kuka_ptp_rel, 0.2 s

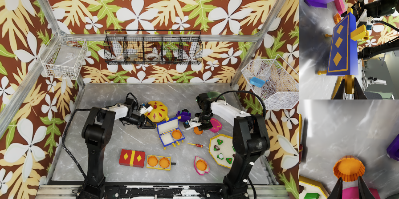R joints 10 109 76 -56 0 -92, 342 -236 46, 1 0 -100, 98 22 1, 23. L joints -16 123 77 -40 78 10, 321 37 100, -27 -94 -21, -28 -13 95, 14. Camera -117 59 888, 63 0 -78, 0 -100 0

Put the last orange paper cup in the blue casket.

R: PTP_REL {A1 -0.09, A2 0.86, A3 -1.07, A4 1.37, A5 -0.17, A6 0.03}
R: GRIP(22.1)
L: GRIP(0.0)
